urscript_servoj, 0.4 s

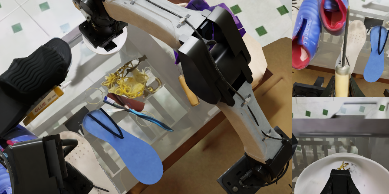R joints 10 136 118 -62 -1 9, 497 -138 39, 17 5 -98, 2 -100 -4, 21. L joints -27 77 71 -73 -9 -38, 239 135 168, 24 5 -97, 20 -98 -1, 22. Camera 153 4 746, 21 -17 -96, -64 -77 0
servoj([0.1756, 2.3778, 2.0673, -1.0813, -0.0180, 0.1614]) # right
rq_move(196) # right
servoj([-0.4770, 1.3402, 1.2349, -1.2738, -0.1555, -0.6595]) # left
rq_move(194) # left

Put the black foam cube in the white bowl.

servoj([0.1749, 2.3975, 2.1026, -1.0982, 0.0011, 0.1476]) # right
rq_move(203) # right
rq_move(223) # left
